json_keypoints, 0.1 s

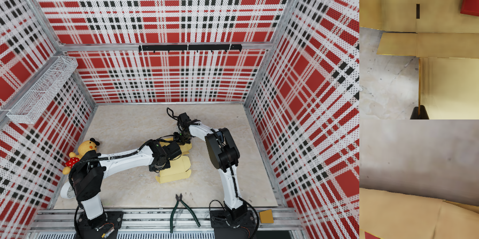R 398 -45 17, 10 43 -90, 13 -90 -42, 0. L 233 45 72, 28 13 -95, 20 -98 -8, 2. Camera -120 -68 875, 64 0 -77, -1 -100 -1
{"right": {"points": [386.6, -97.3, 124.7, 397.0, -36.4, 21.3, 399.7, -54.4, 13.0]}, "left": {"points": [200.2, 28.7, 186.0, 235.5, 33.9, 70.9, 231.0, 55.3, 72.6]}}

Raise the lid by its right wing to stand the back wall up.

{"right": {"points": [382.5, -98.4, 113.3, 388.7, -41.1, 7.5, 391.1, -59.3, -0.3]}, "left": {"points": [211.6, 33.1, 190.7, 252.5, 39.4, 77.6, 248.0, 58.8, 78.9]}}
